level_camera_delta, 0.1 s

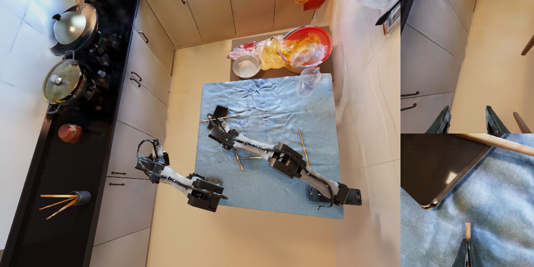R -155 1045 285, -14 91 39, 94 0 34, 4. L -512 919 183, -36 72 59, 93 35 14, 43. Camera 1060, -28 92 28, 96 29 0

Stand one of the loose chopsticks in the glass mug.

R503504501499501498496 L539514514490514493499
